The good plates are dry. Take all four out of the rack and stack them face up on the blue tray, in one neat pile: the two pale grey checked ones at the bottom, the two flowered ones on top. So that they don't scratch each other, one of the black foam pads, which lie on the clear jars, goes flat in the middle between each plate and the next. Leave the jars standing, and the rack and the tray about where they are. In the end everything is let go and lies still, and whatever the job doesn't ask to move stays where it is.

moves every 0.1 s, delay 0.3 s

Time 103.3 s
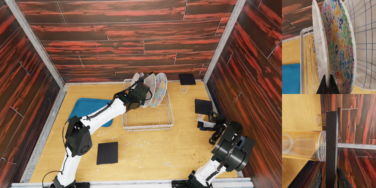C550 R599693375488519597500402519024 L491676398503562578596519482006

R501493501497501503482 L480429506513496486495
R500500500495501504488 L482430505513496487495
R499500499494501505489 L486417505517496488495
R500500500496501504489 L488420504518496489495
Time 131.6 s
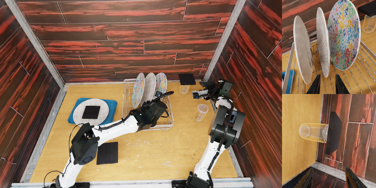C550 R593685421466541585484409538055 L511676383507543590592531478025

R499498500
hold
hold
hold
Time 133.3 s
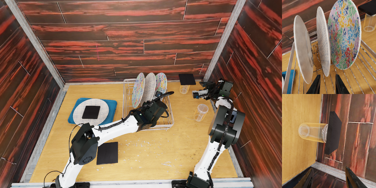C550 R593684422466541585485409538055 L511676383506543590592532479025

R495515518 L504513515
R497511517 L506509513
R498509518 L508507512
R496510516 L506508512
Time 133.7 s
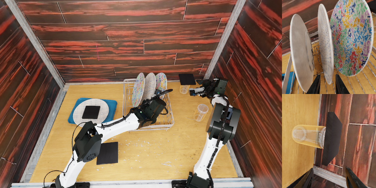C550 R590687429466541585485409538055 L510679389504543590592534481025

R495511513 L505510510
R496511512499500501500 L504510509
R497510512 L504509509499501500500
R496510512 L505508509
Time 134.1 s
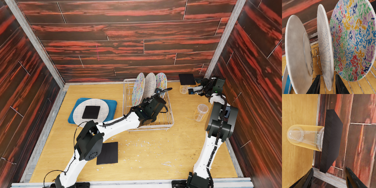C550 R589689433467541585485409538055 L511680392504542591592533480025

R495510511 L504509509
R496510508 L502511505
R497508507 L501512503
R499508505 L502511502
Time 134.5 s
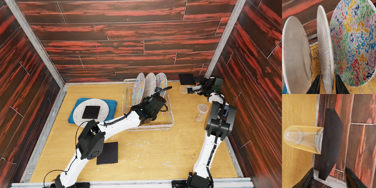C550 R588690435466540585486408538055 L511680394504541591593532481025

R500507505 L502511502
R500508504 L502511502
R499508504 L502510502
R499507503 L502509502
R499505502 L502506501
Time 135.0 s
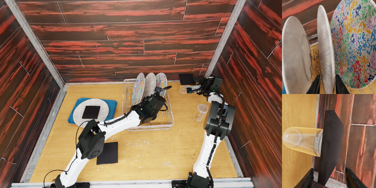C550 R587690436466540585486408538055 L511680394504542591593532481025

L501502501
hold
R500498500 L500498500
L500498500
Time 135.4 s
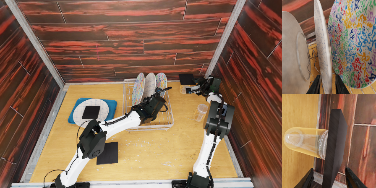C550 R587692437466541585486409539055 L512683395505543590592533479025

L500498500
L500498500
L500498500
L500498500
L500498500
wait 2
R500499500500499500477 L500499500501500500475
R500499500500499500477 L500499500500500500475
R500499500500499500487 L499499500500500500492
L497499501501499501495
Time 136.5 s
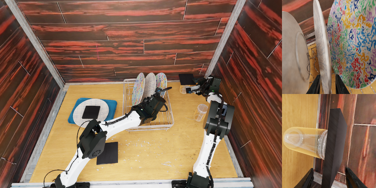C550 R587692437467541585486409539050 L512683395505543590592533479017

L497499501501499501495
L497499500501499501495
R499498499498500500493 L496484503504498495495
R498495498497500501493 L495469505507498489495
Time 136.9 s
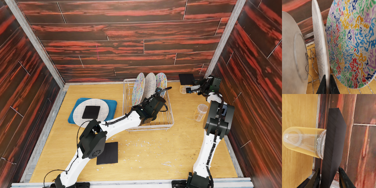C550 R587692437467541585486409538032 L513683395506543590592531478006

R498494498 L495465505508497488495
R498488501498500500492 L492451506510497484495
R497483502499500500492 L488436507512496480495
R497483503500500500495 L488434507512496480495
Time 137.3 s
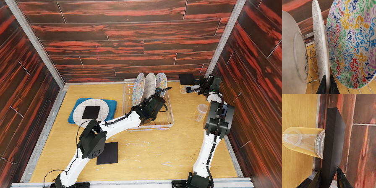C550 R587691437466542584486409539026 L513683395507543590593531478006

R497482503501500499481 L488424507514496480495
R497488501500500500482 L490426506514495482495
R497496498498500500488 L492427506514495483495
R497503496496501500489 L492428506514495484495
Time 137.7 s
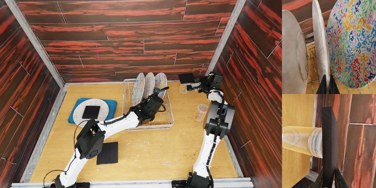C550 R587686439466541585486409538015 L511683395509542590594527478006

R497501497498501500489 L492428506513495484495
R497501497 L492428506513495484495
R498501497 L492428506514495484495
R498492499499501500490 L491420505515495484495
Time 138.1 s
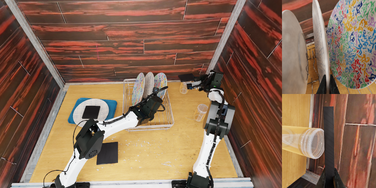C550 R587684439466540585486408538012 L511682395510542590594526478006

R499492499 L491428505514495486495
R499493499 L496430503515497489495
R500493499 L502436502515498493495
R500493499 L507437501516499497495
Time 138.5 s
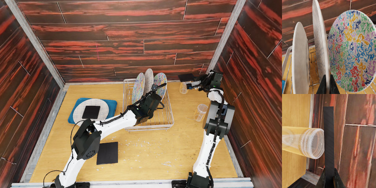C550 R587684440466541585485409538012 L510673395512536592596519480006

R500493499 L507444500514499497495
R500493499 L512441496517501497495
R500493499 L521443491518505497495
R500493499 L525439489520506499495
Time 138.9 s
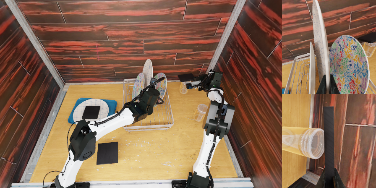C550 R586684440466541585486409539012 L510659397512526596597517484006

R500494500 L521446490517505498495
R500494501 L523442490519506497495
R500494501 L524445490520507498495
R500494501 L528448489520509500495
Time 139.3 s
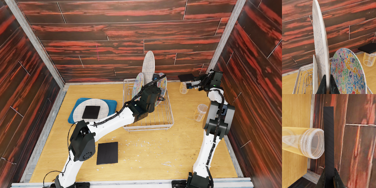C550 R586684439466542584486409540012 L513648397513514598596521484006

R500495501 L531447489522510500495
R500495501 L534449490524512502495
R500495501 L537462490521513503495
R500495501 L539467490522513506495
